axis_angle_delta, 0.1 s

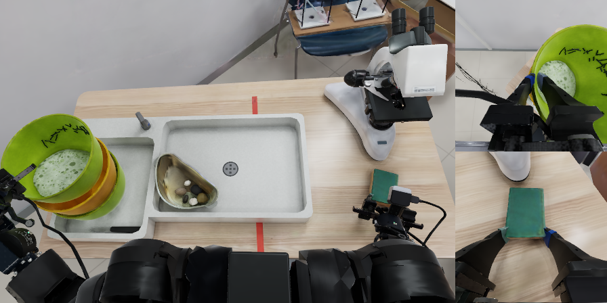R 241 -341 16, 75 -22 -62, -28 -96 0, 55. L 211 558 287, 58 45 -68, 65 -76 6, 4. Camera -4 10 864, 43 9 -90, 2 -100 -9

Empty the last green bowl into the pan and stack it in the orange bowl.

right position: 0.0 0.0 0.0; rotation: -0.52 -0.72 -0.45 0.1; gripper: 1.3
left position: -0.9 0.2 -2.7; rotation: -0.61 0.41 0.68 2.4; gripper: 0.0
